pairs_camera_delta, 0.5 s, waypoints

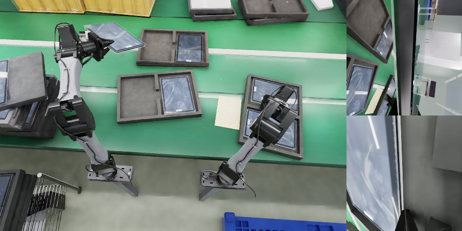R 494 -56 1099, 17 -9 98, -24 96 13, 0. L -271 -317 887, 66 -43 61, 21 -68 -70, 9. Camera 963, 1 -47 -88

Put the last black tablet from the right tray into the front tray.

R: position x=+2 y=-4 z=+9 rotation rx=-1.9 ry=-0.9 rz=-0.1 | L: position x=+0 y=+0 z=+0 grip=-9
